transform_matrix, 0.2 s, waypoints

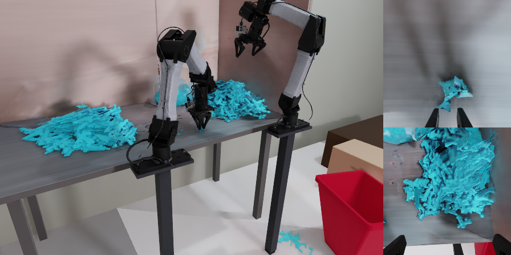R 272 -258 312, 44 -1 -90, -1 -100 0, 95. L 189 37 24, 1 -4 -100, 5 -100 4, 21. Camera -767 620 505, 80 -45 -40, -49 -87 0
right matrix: 0.897 -0.014 0.443 0.272 -0.013 -1.000 -0.005 -0.258 0.443 -0.001 -0.897 0.312; gripper: 0.095
left matrix: 0.999 0.049 0.015 0.189 0.049 -0.998 -0.035 0.037 0.013 0.036 -0.999 0.024; gripper: 0.021

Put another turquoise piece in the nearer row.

right matrix: 0.896 -0.014 0.443 0.272 -0.013 -1.000 -0.005 -0.258 0.443 -0.001 -0.897 0.312
left matrix: 0.999 0.051 0.011 0.187 0.051 -0.998 -0.031 0.038 0.010 0.032 -0.999 0.022; gripper: 0.022
